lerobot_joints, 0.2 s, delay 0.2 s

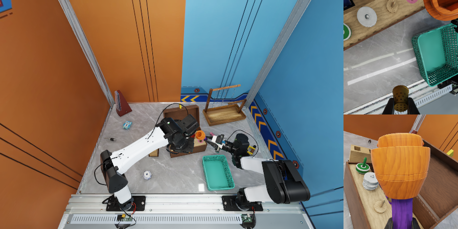R joints 5 81 21 51 -57 -35, 301 -138 157, 46 88 -10, 82 -38 43, 19. L joints -57 97 103 -76 5 -43, 195 -11 229, 11 -33 -94, -26 -92 29, 15. Camera -127 59 879, 65 1 -76, 0 -100 -1
{"right_j1.pos": 4.6, "right_j2.pos": 81.2, "right_j3.pos": 20.7, "right_j4.pos": 50.7, "right_j5.pos": -57.2, "right_j6.pos": -34.8, "right_grip.pos": 21, "left_j1.pos": -56.6, "left_j2.pos": 96.9, "left_j3.pos": 102.7, "left_j4.pos": -76.0, "left_j5.pos": 5.1, "left_j6.pos": -42.8, "left_grip.pos": 17}

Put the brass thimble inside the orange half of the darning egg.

{"right_j1.pos": 4.6, "right_j2.pos": 81.2, "right_j3.pos": 20.7, "right_j4.pos": 50.7, "right_j5.pos": -57.2, "right_j6.pos": -34.8, "right_grip.pos": 0, "left_j1.pos": -50.8, "left_j2.pos": 108.3, "left_j3.pos": 123.6, "left_j4.pos": -74.1, "left_j5.pos": 9.1, "left_j6.pos": -23.3, "left_grip.pos": 0}
